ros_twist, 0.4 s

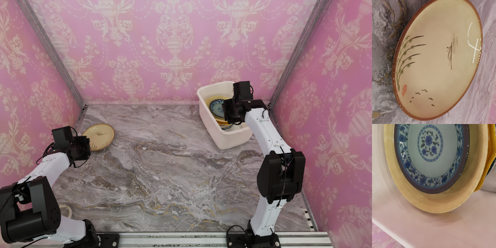R 496 -229 214, 62 19 -76, -73 -21 -65, 28. L 383 402 111, 68 6 -73, 73 5 69, 29. Camera -109 -46 883, 62 0 -78, 0 -100 0

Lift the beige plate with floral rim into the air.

right_twist: {linear: {x: -0.104, y: 0.076, z: 0.038}, angular: {x: -0.01, y: -0.03, z: 0.24}}
right_gripper: {position: 0.029}
left_twist: {linear: {x: 0.001, y: 0.000, z: 0.001}, angular: {x: 0.00, y: 0.00, z: 0.00}}
left_gripper: {position: 0.029}
